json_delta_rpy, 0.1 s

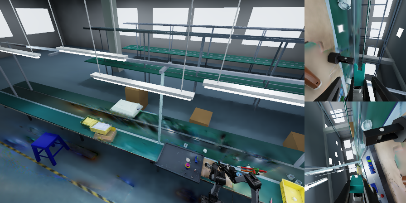R 419 123 129, 71 69 -14, -22 3 -97, 21. L 402 160 129, 94 -26 -22, 23 -2 97, 54. Camera -861 589 1754, 80 25 -54, 30 -95 0

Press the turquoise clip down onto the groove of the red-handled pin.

{"right": {"grip": 0.00}, "left": {"position": {"x": -2.4, "y": 1.2, "z": 0.1}}}
